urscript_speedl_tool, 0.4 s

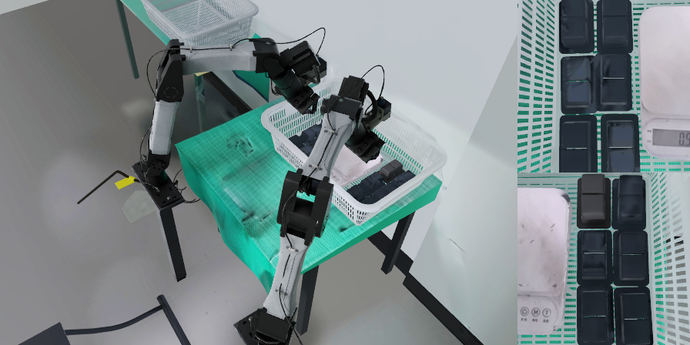R 275 881 881, 46 82 34, 60 0 -80, 79. L 132 894 1074, 43 84 34, 59 3 -81, 80. Camera 1124, 0 74 67, 100 0 0

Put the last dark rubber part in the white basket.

speedl(in_tool([0.000, 0.000, 0.000, 0.00, 0.00, 0.00]), a=5) # right
rq_move(34) # right
speedl(in_tool([0.001, -0.001, -0.001, 0.01, 0.00, -0.01]), a=5) # left
rq_move(34) # left
